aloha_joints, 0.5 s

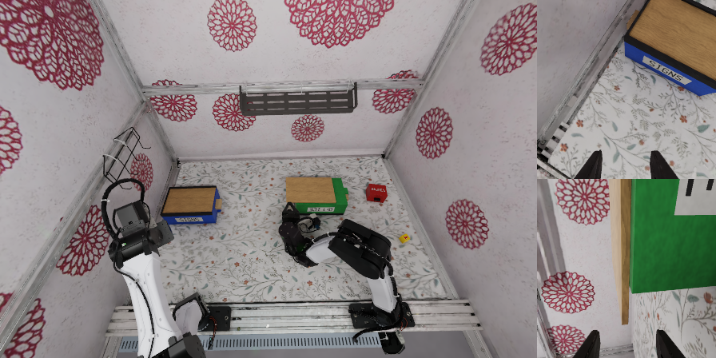R joints 53 118 49 52 54 104, 378 -20 93, 99 -2 -15, -15 0 -99, 43. L joints 29 55 63 -63 -1 -1, 207 423 228, 50 29 -82, 50 -87 0, 39. Camera -115 52 888, 64 1 -77, -2 -100 -3
[0.508, 0.967, 1.105, -1.099, -0.018, -0.020, 0.42, 0.932, 2.066, 0.847, 0.915, 0.942, 1.820, 0.47]

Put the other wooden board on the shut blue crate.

[0.508, 0.967, 1.104, -1.099, -0.018, -0.020, 0.41, 0.921, 2.073, 0.847, 0.950, 0.948, 1.811, 0.47]
